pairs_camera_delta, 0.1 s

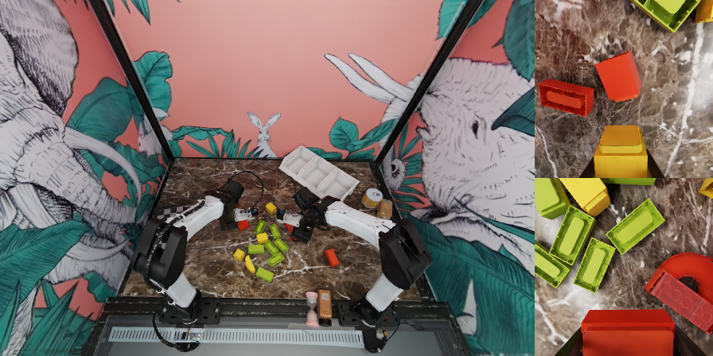R 117 221 870, -28 54 79, 35 -71 61, 62. L -153 187 896, -4 46 89, 22 87 -44, 31. Camera 894, 1 -63 -77

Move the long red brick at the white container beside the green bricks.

R: position x=-3 y=+17 z=-23 rotation rx=+1.6 ry=-5.8 rz=-3.7 grip=-42 | L: position x=-10 y=-19 z=+7 rotation rx=-2.1 ry=+8.3 rz=+4.1 grip=-31
